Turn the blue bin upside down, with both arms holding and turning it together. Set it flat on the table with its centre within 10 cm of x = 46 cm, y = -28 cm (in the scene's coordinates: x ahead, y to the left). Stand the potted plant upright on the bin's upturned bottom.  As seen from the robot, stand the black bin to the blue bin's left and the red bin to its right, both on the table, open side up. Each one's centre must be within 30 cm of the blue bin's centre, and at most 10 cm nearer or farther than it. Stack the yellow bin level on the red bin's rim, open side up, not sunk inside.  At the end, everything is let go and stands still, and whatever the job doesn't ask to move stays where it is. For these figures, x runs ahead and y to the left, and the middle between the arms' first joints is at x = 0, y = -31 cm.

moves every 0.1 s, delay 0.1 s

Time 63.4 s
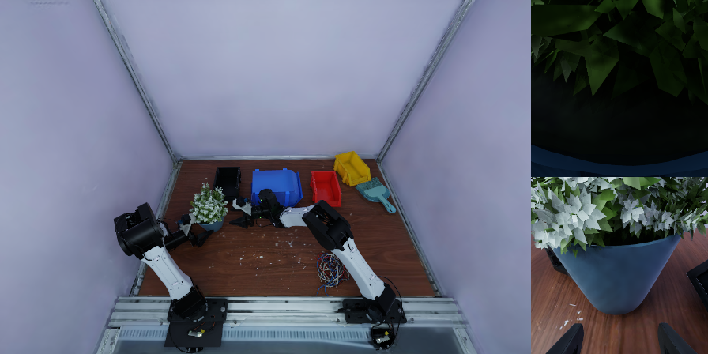C550 R458710373402522497498503600073 L436712365578514561561501421089

R500500500500500500507
hold
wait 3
R489503498500500503500
R479507496500500505500
R478507497500500505500
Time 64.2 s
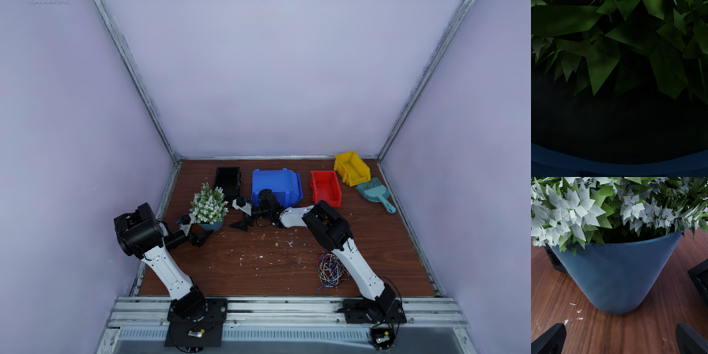C550 R457711373402522497498503600090 L436712365578514561561501421089

R477506497500500505500
R479499500500500506500
R480494504501501507500
R484494503501501506500
R486496501501501505500
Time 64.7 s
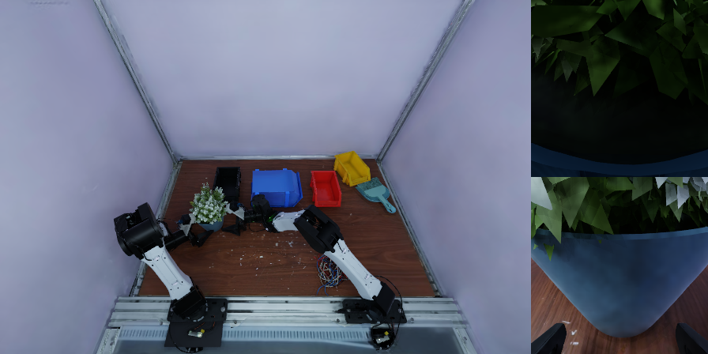C550 R449715371402518496496504600090 L436712365578514561561501421089

R488497502501501504500
R488496502501501504500
R488496502501501503500
R488496502500501503500
R489497502
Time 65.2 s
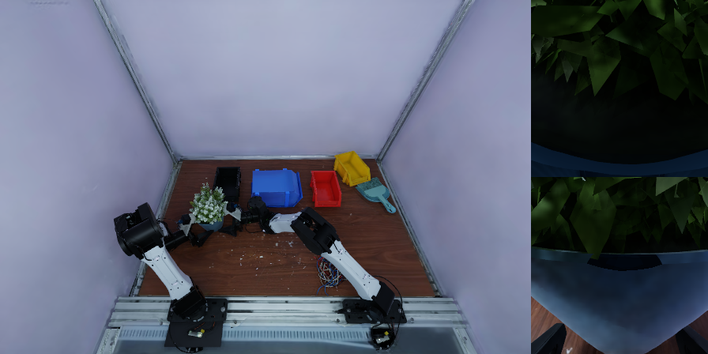C550 R445715370401516496496503600090 L436712365578514561561501421089

R493499502
R496500502
R497499502
R497499502
R497498502
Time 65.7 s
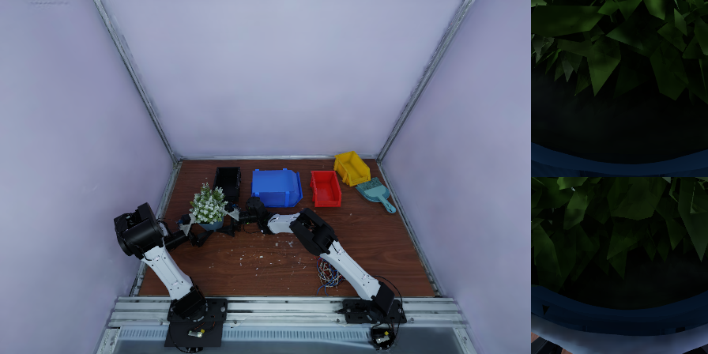C550 R443715371401515496497503600090 L436712365578514561561501421089

R498499502
hold
hold
hold
hold
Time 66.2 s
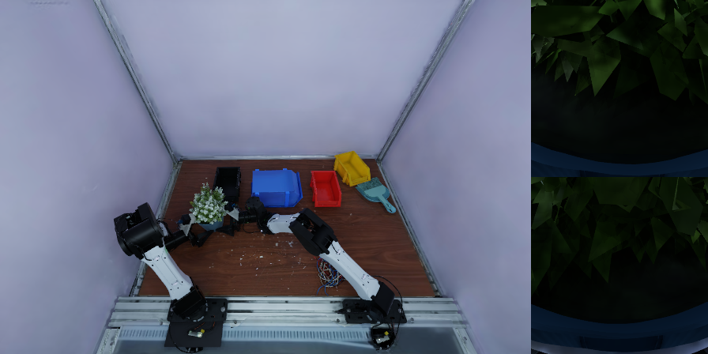C550 R443715371401515496497504600090 L436712365578514561561501421089

R500498500
hold
hold
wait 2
R500500500501500500495 L500500500500500500495
R500500500501500500495 L500500500500500500495
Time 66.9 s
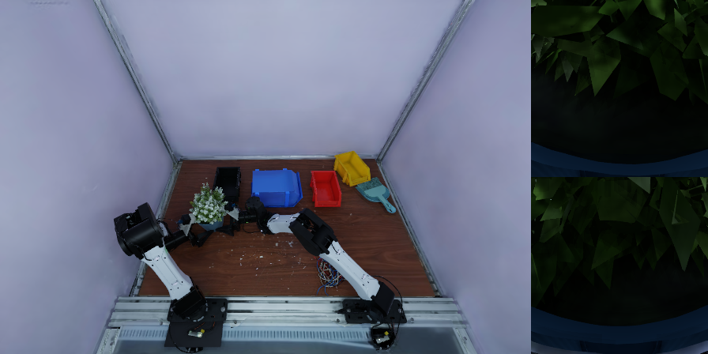C550 R443715371401514497497504600090 L436712365578514561561501421089

R500500500500500500494 L500500500500500500495
R500500500501500500494 L500500500500500500507
R500500500501500500495
R500500500500500500507
hold
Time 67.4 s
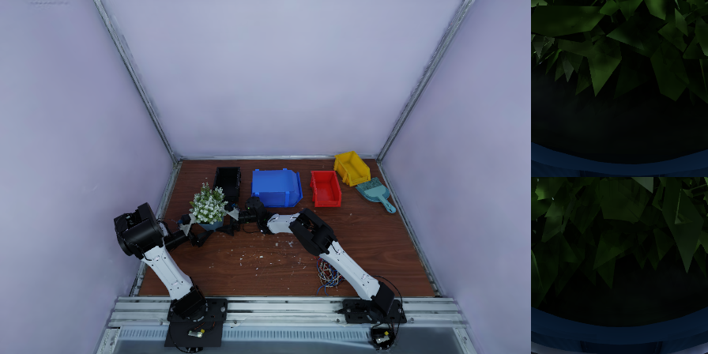C550 R443715371401514496497504600088 L436712365578514561561501421089

hold
R501487500 L502487500
R502474500500499500500 L503474500500499500500
R505458500 L505458500
R509444501 L508443501
R515438502501503499500 L514437503500502498500
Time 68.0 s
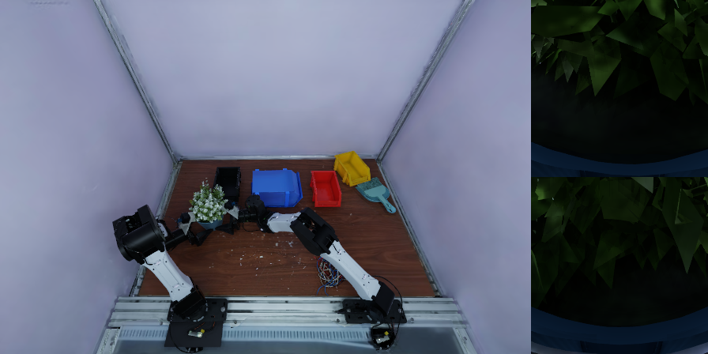C550 R443709371401512495495504600088 L436707364577515562562501422089

R520439502500505498500 L519438504499505498500
R528445505499508498500 L527444508499508497500
R534449508499511498500 L533448512498511497500
R539458511499513498500 L537457516499513498500
R540465514500514499500 L538463520499514499500
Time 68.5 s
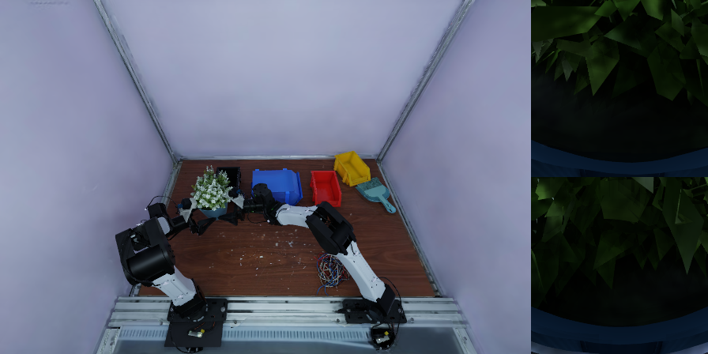C550 R452690373401513504504504600088 L445687367582514555555501417089

R535472513501512500500 L533470518500512499500
R535477515501512500500 L534476519500511499500
R536481517502512500500 L535480522500512499500
R535483516502512500500 L534482523501511499500
R535483518503511500500 L536482526502511500500
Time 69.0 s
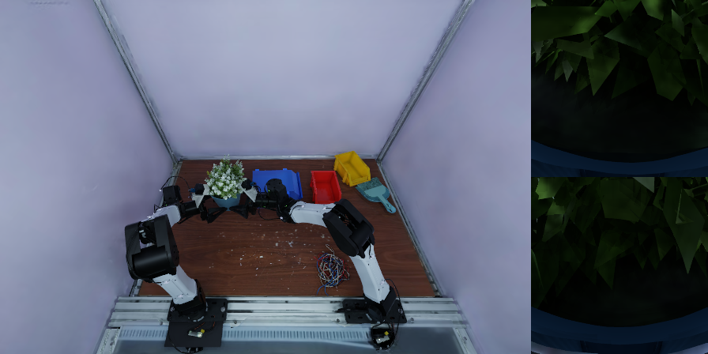C550 R467683380403515521522506597088 L459680376591514539540498408089

R537483520504511500500 L536482526502510500500
R535484520504510500500 L535483526502509500500
R536486521504509500500 L536485527502509500500
R537486522504508500500 L537486528503508500500
R535487521504507500500 L535486527503507499500
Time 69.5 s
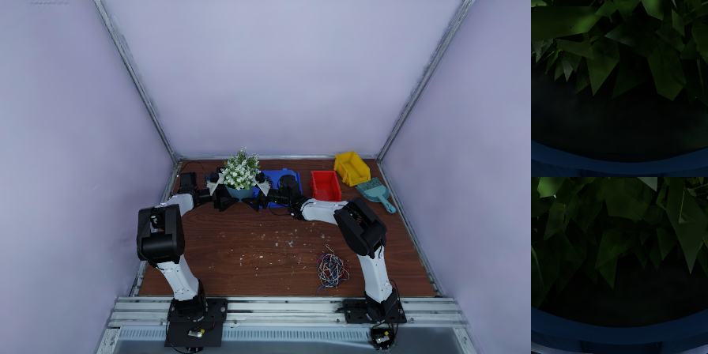C550 R479681388406516531533506594088 L470679384595514528529497404089

R534487520504505500500 L537486528503505500500
R535487522505504501500 L538486530504504500500
R534486521505503501500 L537485529504503500500
R535487522505501500500 L538486530504502499500
R535487523505500500500 L538487530504500499500
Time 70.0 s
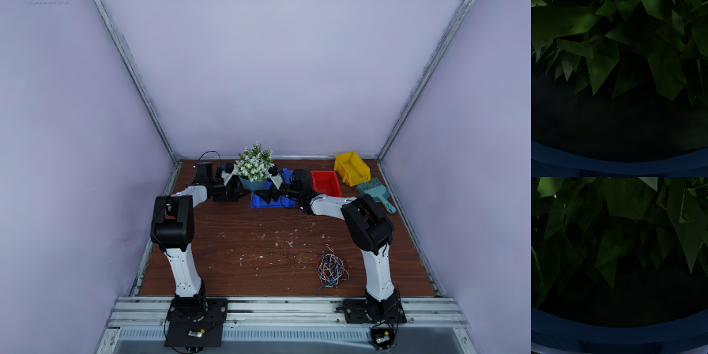C550 R491682398409516538539507592088 L483679395596515522523496403089

R532488522505499500500 L535487529504499499500
R529489523506494501500 L532488527505494500500
R525490522506490501500 L527490525505490500500
R522492520506488501500 L524492523505488500500
R516491511506491501500 L519492516505491499500
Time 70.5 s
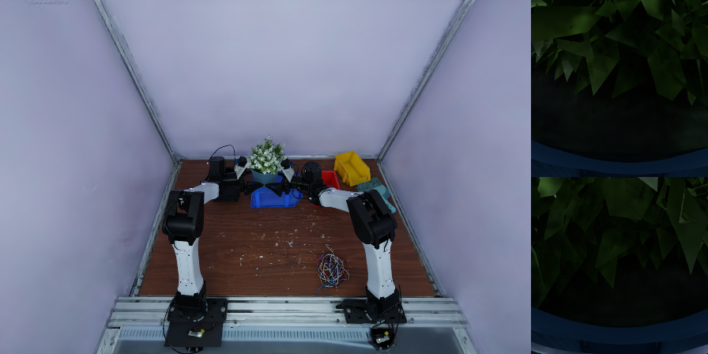C550 R504683407407516533535508593088 L495680404595516526527496404089

R512495507506494500500 L515496513505495499500
R509497504505497500500 L512499510505497499500
R508500505505499500500 L511501511505498499500
R507497504506499501500 L510498510505498499500
R506495504507499501500 L509495509506499499500
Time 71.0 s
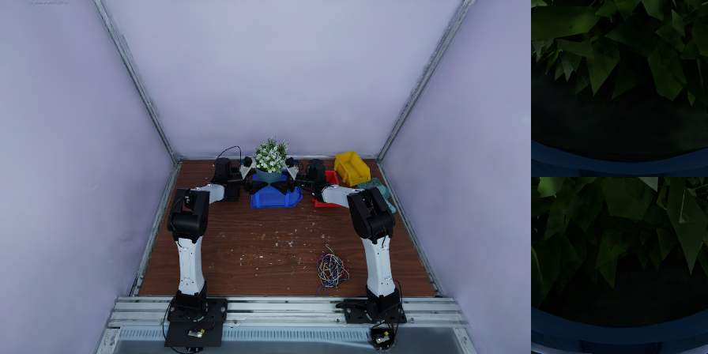C550 R507686410406516531532509594088 L498683406595516528530494405089

R506494503507499501500 L508495509506499500500
R506496503506499501500 L508497509506499500500
R506499502506499501500 L508500508505499500500
R505502502505499501500 L508503507505498500500
R505501501505499501500 L507502506504498500500
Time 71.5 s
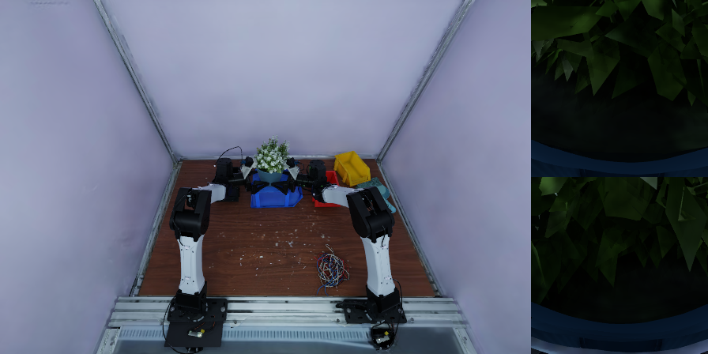C550 R508687411406515532533507594088 L499684407595515528529497404089

R504501500503499501500 L507502505503498500500
R504500499 L507501504
R504500498 L507501504
R504500498 L507501504
R504500498 L507501504
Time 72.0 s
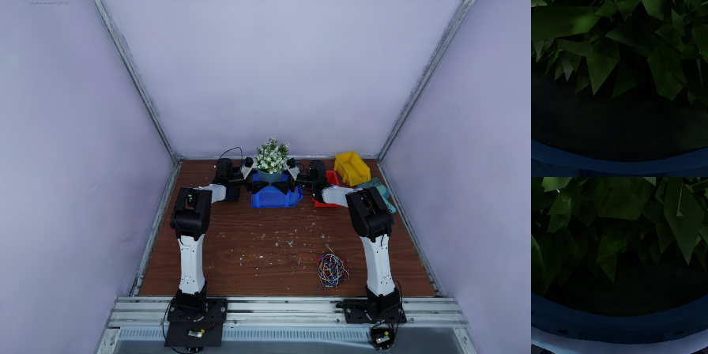C550 R508687411406514532533505594088 L499684408595514529529498404089

R504500498 L506501504
R502500498 L504501504
R500500498 L502501503
L500501503
L499501503
